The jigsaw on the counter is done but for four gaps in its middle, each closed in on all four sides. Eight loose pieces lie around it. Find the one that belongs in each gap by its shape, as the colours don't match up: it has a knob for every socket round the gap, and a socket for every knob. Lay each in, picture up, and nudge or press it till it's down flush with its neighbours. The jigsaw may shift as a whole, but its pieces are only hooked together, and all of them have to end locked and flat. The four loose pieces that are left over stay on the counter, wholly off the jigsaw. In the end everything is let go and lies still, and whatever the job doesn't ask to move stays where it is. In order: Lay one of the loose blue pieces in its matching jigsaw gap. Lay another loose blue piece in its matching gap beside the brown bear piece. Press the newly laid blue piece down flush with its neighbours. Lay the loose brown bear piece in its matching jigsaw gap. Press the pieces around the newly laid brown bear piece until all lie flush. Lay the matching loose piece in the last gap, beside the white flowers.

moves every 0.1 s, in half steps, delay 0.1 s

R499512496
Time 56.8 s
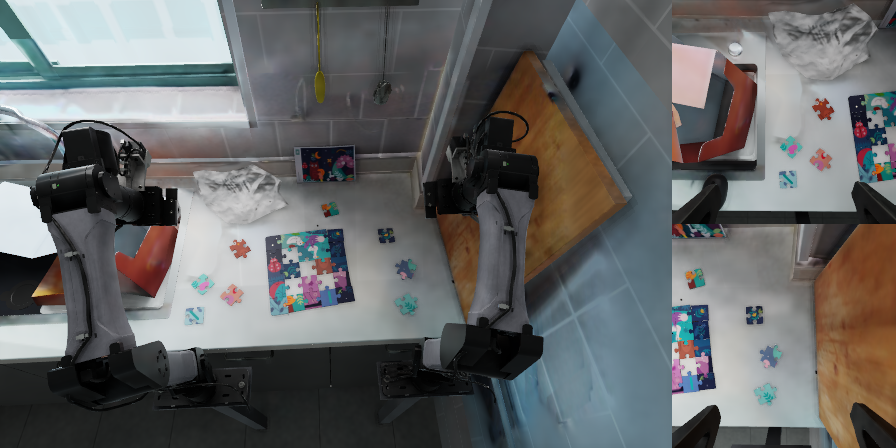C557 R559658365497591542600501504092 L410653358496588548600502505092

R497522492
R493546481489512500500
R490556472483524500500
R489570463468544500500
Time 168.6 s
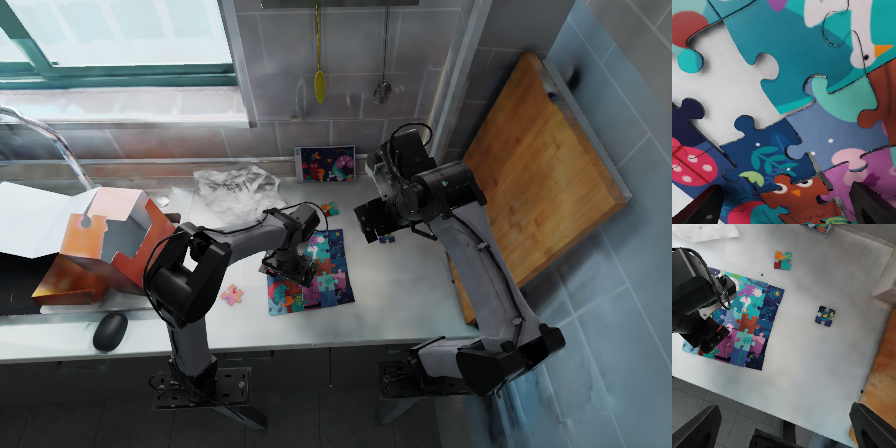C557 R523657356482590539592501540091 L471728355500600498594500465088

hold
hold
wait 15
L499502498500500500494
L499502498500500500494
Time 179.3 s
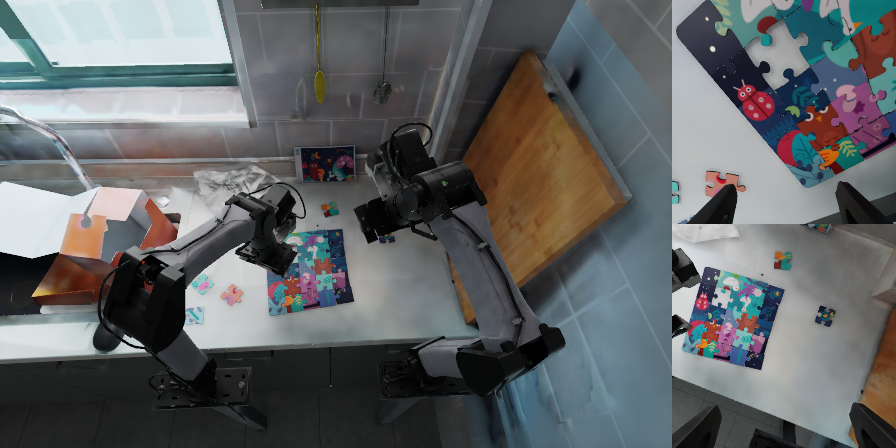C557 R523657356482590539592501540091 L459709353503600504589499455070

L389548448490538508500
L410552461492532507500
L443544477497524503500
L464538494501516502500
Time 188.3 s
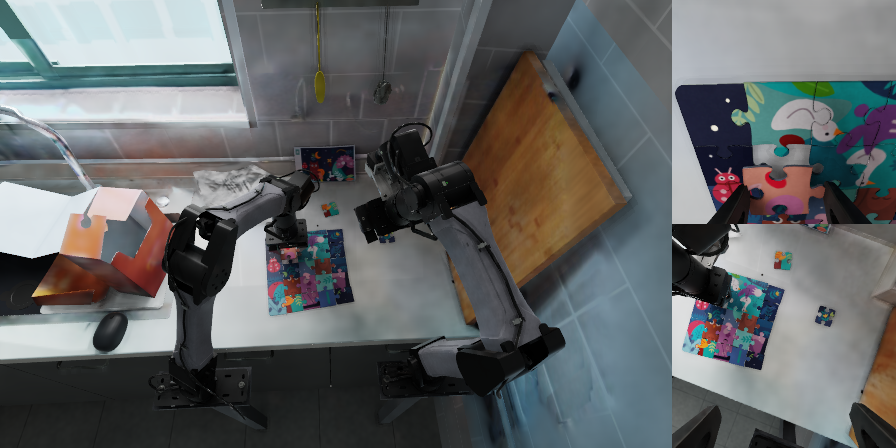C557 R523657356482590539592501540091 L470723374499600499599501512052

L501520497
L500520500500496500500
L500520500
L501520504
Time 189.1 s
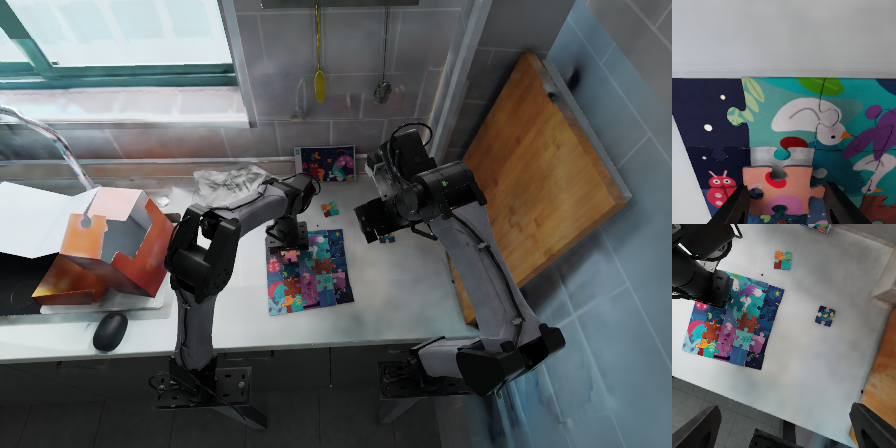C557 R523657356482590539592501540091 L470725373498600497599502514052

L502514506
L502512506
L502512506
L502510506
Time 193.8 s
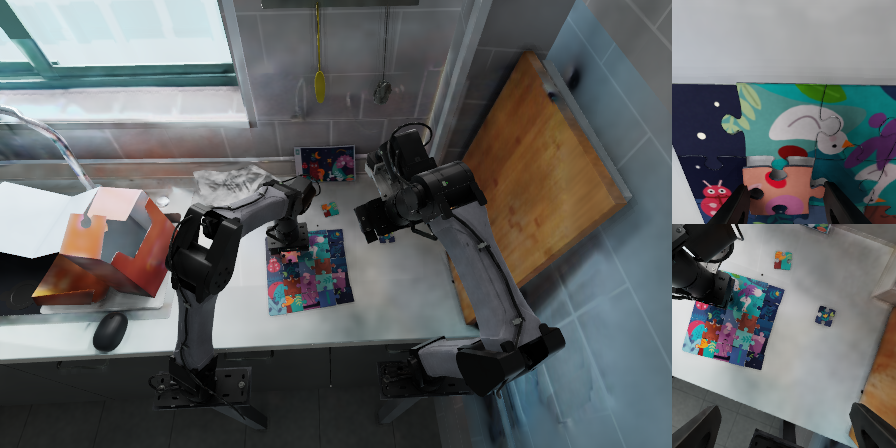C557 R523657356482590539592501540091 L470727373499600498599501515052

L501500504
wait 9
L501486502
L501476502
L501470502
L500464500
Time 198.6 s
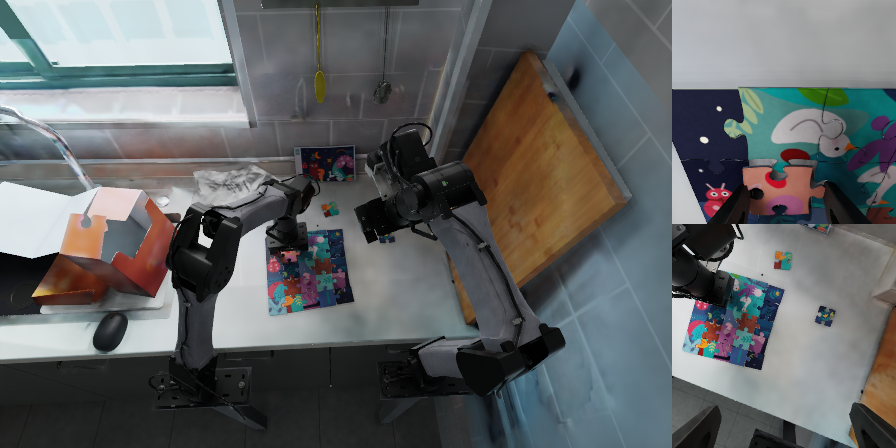C557 R523657356482590539592501540091 L470727373499600498599502514052

L504500501
L504500501
hold
hold
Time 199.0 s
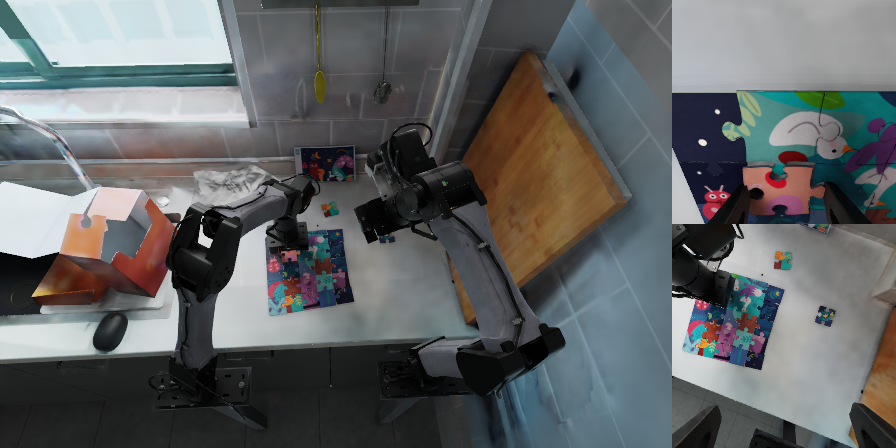C557 R523657356482590539592501540091 L470727374499600498599501513052

hold
hold
hold
hold
hold
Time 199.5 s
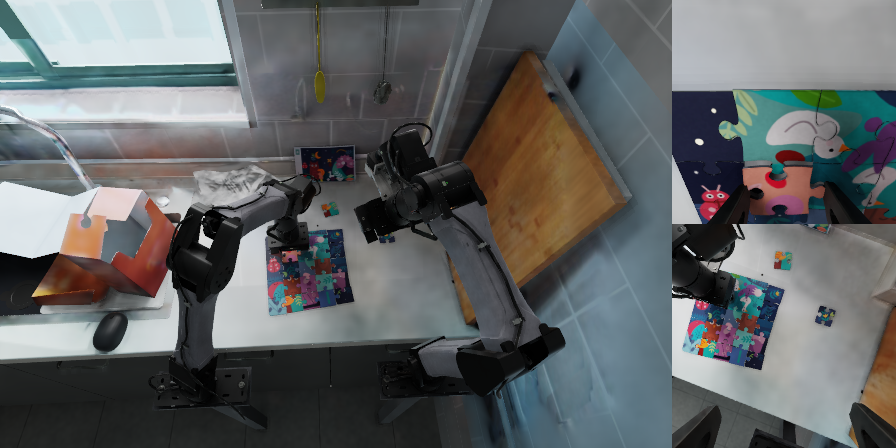C557 R523657356482590539592501540091 L470727374499600498599501514052

hold
hold
hold
L500498500500498500514
L500498500500498500511
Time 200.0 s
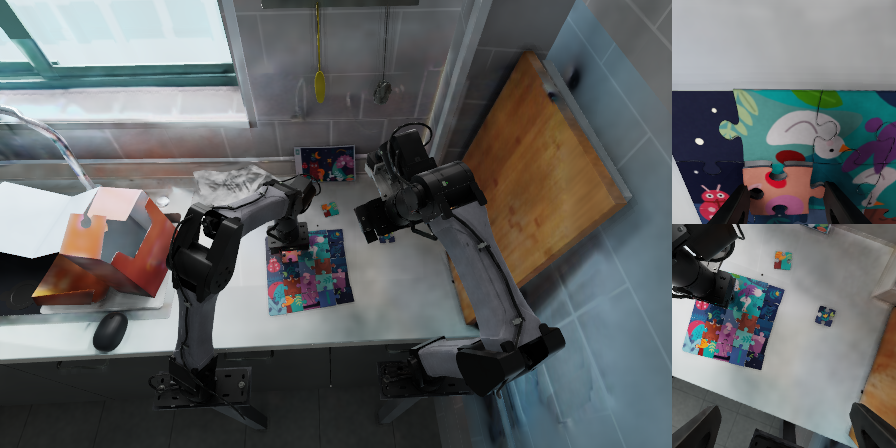C557 R523657356482590539592501540091 L470727374499600498599501514054

L500492500500498500506
L500488500
L500480500
L500470500
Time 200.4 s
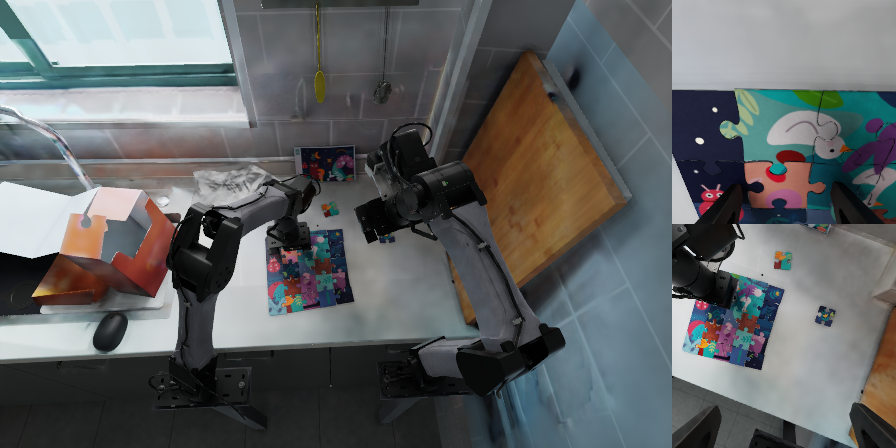C557 R523657356482590539592501540091 L470727374499600498599501515063

L500466500
L500462500
L501464502
L501466504
L501466504
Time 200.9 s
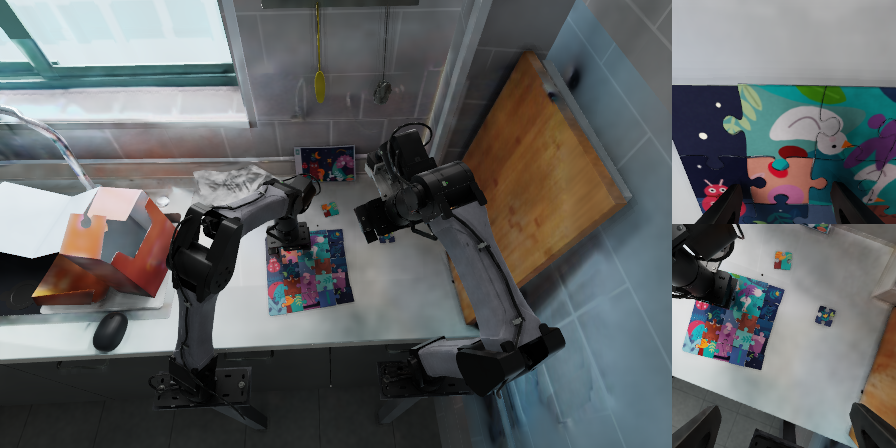C557 R523657356482590539592501540091 L470727373498600497599502515063

L501466504
L502468506
L502468506
L502470506
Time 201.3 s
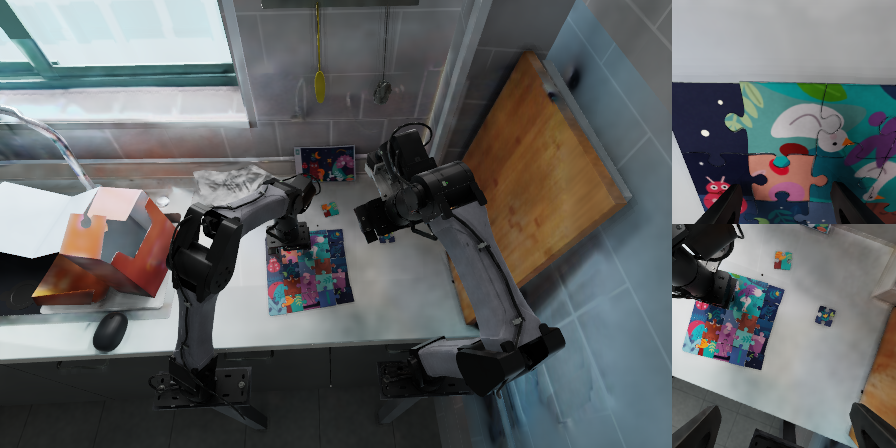C557 R523657356482590539592501540091 L470726373498600497599502515063

L501476502
L500482500
L501490502
hold
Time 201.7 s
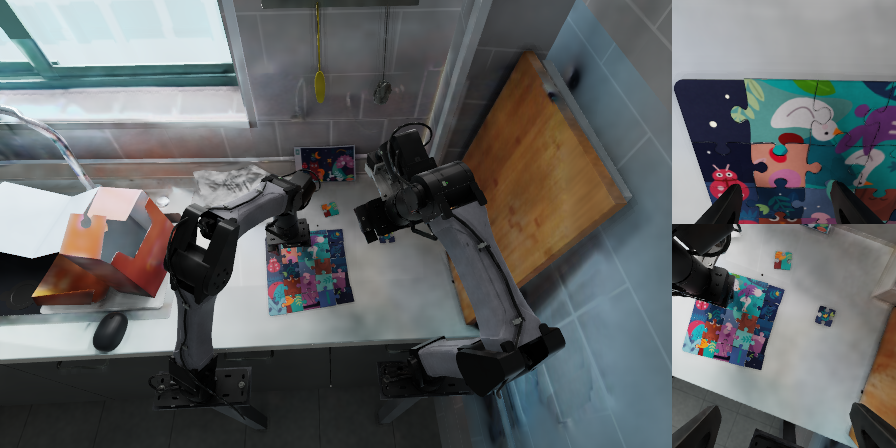C557 R523657356482590539592501540091 L470723373499600498599502515063

hold
hold
hold
L501490502500500500529
L501478502500500500529
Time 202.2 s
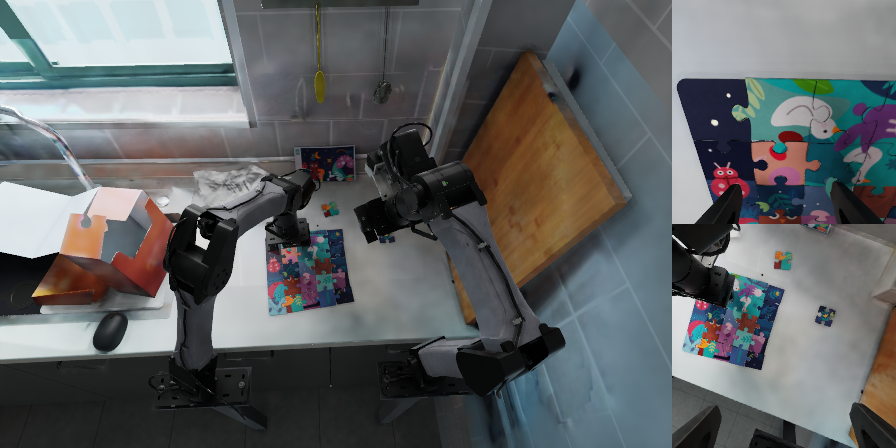C557 R523657356482590539592501540091 L470722373499600498599501515069

L499442498500500500516
L495414491
L482380468
L469364443
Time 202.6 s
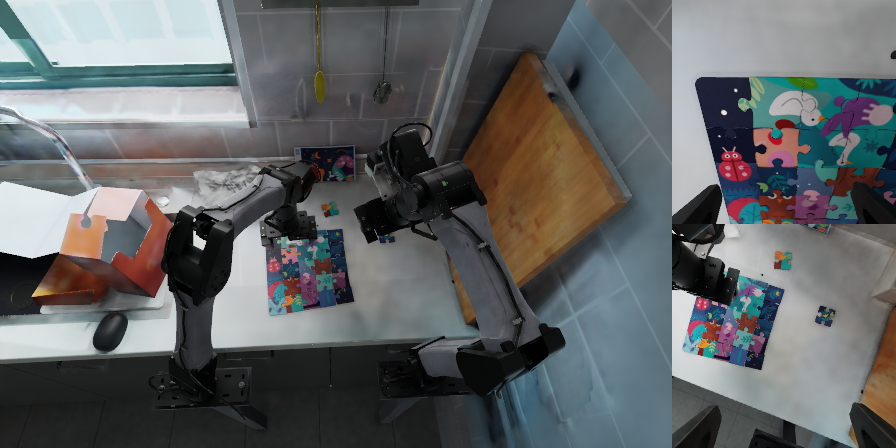C557 R523657356482590539592501540091 L471713375500600500599500515091

L454382417495500504500
L447406404493502505500
L449440410489502506500
L453468415486502509500
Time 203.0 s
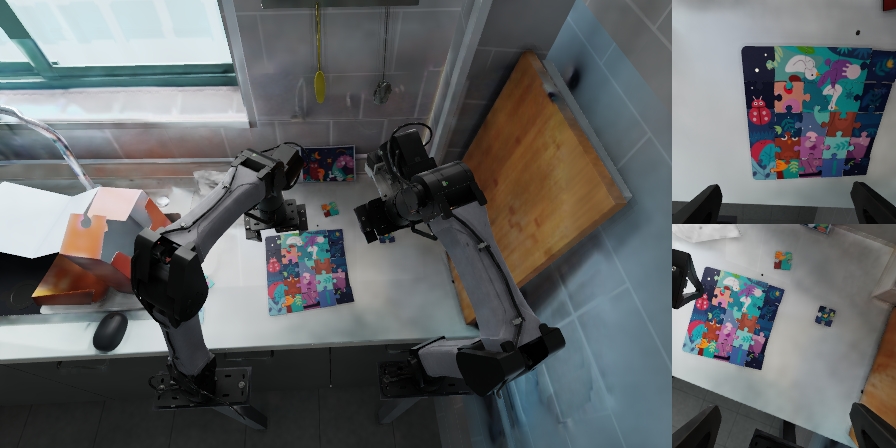C557 R523657356482590539592501540091 L466691366502600505599497515091

L464494434486502509500
L472506450486502509500
L482514468489502506500
L489516481491502505500
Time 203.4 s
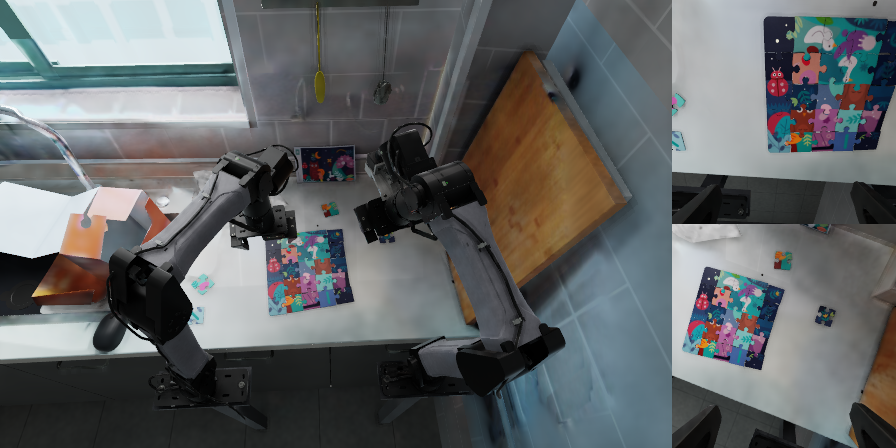C557 R523657356482590539592501540091 L462686358501600502599498515091

L493518486493502505500
L494518487493502505500
L494518487493502505500
L494518489493502505500
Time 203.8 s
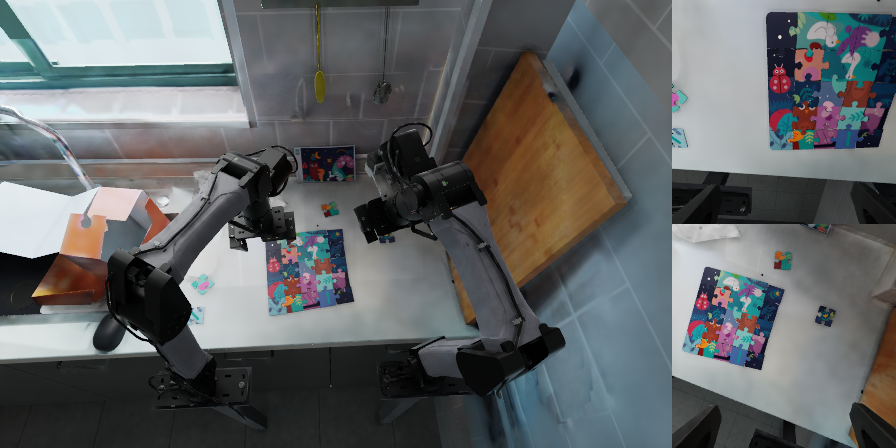C557 R523657356482590539592501540091 L461686357501600501599499515091

L495514491495502504500
L498508494
L499506498
hold
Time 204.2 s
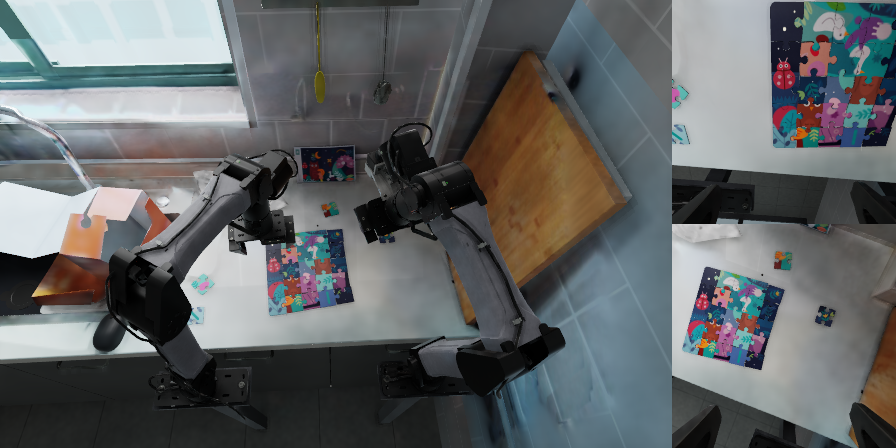C557 R523657356482590539592501540091 L461688355499600499599501515091

hold
hold
hold
hold
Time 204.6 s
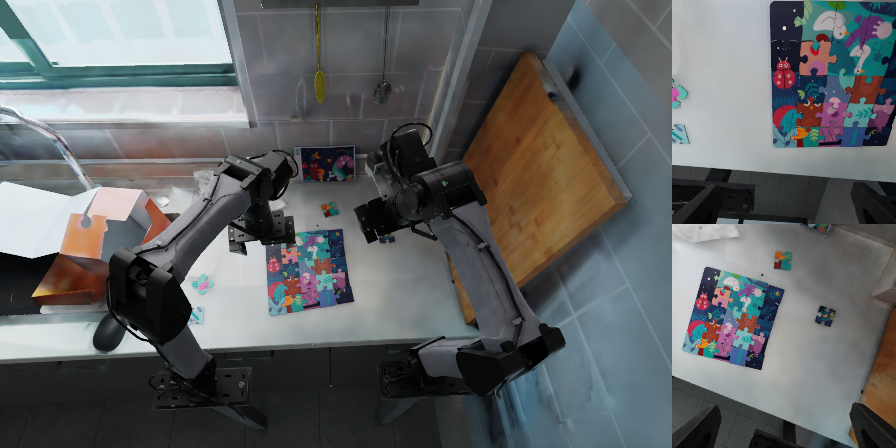C557 R523657356482590539592501540091 L461688355499600499599501515091

hold
hold
hold
hold
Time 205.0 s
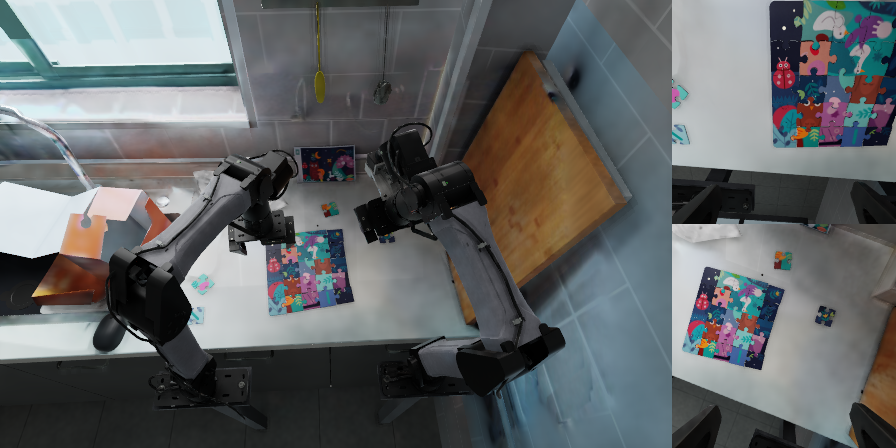C557 R523657356482590539592501540091 L461688355499600499599501515091

hold
hold
hold
hold
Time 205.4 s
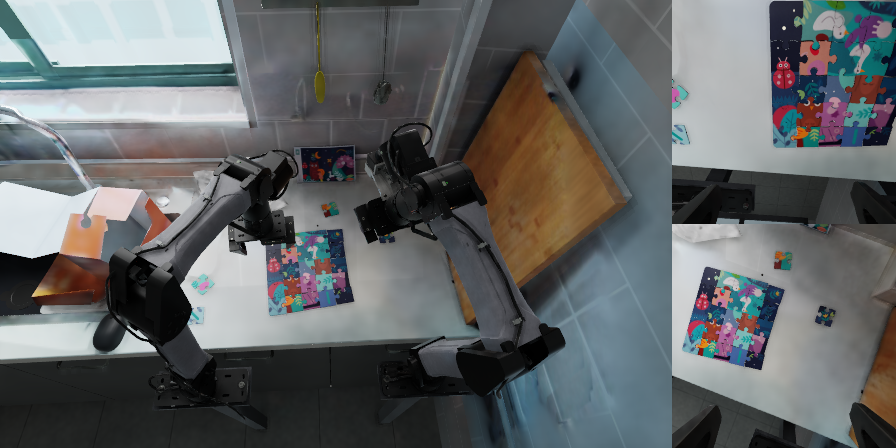C557 R523657356482590539592501540091 L461688355499600499599501515091

done
